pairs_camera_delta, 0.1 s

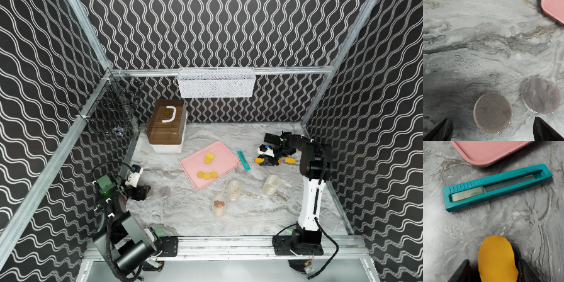R 288 115 1031, -73 41 55, 4 -77 63, 46. L -337 218 853, 18 0 98, 97 19 -17, 76. Camera 893, -1 -63 -78

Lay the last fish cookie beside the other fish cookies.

R: position x=+1 y=-23 z=-27 rotation rx=+1.1 ry=-0.5 rz=+0.5 grip=+1 | L: position x=+0 y=+0 z=+0 rotation rx=+0.0 ry=-0.1 rz=+0.1 grip=+1
